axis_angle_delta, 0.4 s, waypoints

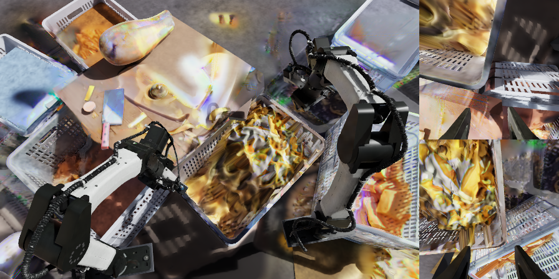R 386 -357 457, 4 0 -100, 45 -89 2, 50. L 237 145 389, 0 -10 -100, -73 68 -7, 43. Camera -11 2 1227, 39 -3 -92, -16 -99 -3

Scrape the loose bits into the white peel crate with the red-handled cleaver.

right position: -7.9 5.1 12.7; rotation: 0.23 -0.68 -0.70 25.2; gripper: 5.1
left position: 3.0 3.0 5.5; rotation: -0.36 -0.04 0.93 21.5; gripper: 4.4
